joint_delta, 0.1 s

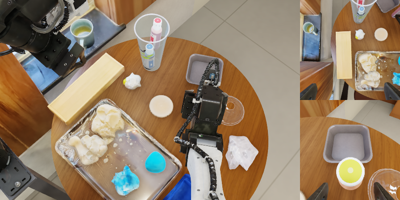R joints 34 133 91 5 2 1, 509 35 60, 68 43 -60, 53 -85 0, 63. L joints -13 77 93 -81 -8 -13, 280 266 298, 45 3 -89, 4 -100 -2, 91. Camera 140 -116 851, 29 29 -91, 70 -72 0

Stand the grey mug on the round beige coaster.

R500371422462499502501 L585490392659484520493
